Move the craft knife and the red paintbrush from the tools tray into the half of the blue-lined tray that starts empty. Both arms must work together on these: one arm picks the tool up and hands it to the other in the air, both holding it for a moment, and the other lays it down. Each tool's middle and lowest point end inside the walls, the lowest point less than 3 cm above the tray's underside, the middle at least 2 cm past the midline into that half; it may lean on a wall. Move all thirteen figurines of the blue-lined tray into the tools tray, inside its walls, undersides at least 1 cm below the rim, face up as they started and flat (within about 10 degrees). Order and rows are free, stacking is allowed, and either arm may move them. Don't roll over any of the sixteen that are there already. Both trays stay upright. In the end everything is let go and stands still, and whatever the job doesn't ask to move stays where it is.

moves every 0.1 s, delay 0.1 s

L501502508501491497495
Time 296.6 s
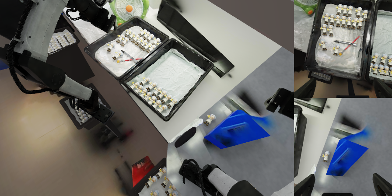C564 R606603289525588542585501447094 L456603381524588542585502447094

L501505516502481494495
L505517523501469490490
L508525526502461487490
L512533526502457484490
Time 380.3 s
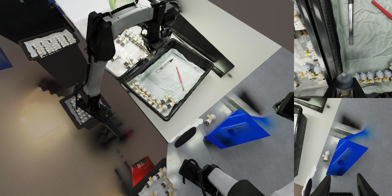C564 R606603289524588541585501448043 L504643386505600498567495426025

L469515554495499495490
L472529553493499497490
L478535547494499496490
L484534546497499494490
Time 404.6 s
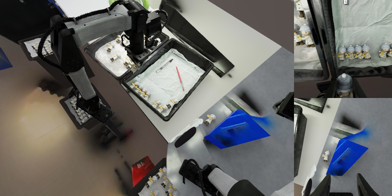C564 R606603289524588541585501448043 L487637359500600494571496430025

L460494549501504487490
L474516539504503488490
L486536532506501489490
L498548517505501491490
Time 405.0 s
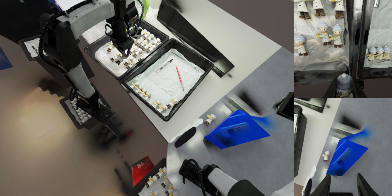C564 R606603289524588541585501448043 L469644375504600492574491433025

L507548511505500491490
L510539507504500491490
L509532504503499492490
L508523503502499493490
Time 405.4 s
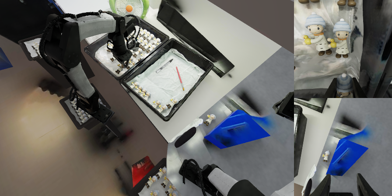C564 R606603289524588541585501448043 L468659373504599491573491432025

L507520501500500494490
L506514499499500495490
L505510497498500496490
L505504498498499496490
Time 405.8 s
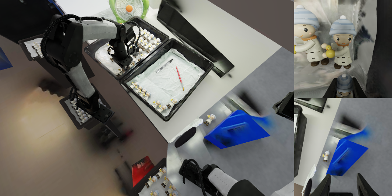C564 R606603289524588541585501448043 L467667372505599491573490432025

L506500499498499495490
L506499500499499495490
L506498499499500495490
L505498499498500496490
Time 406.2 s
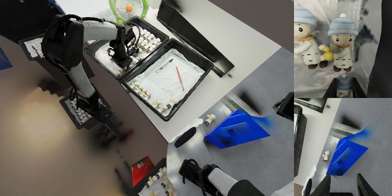C564 R606603289524588541585501448043 L467668372505599491573490432025

L506497500499500496490
L505497500499500496490
L504497501499500497490
L502497502
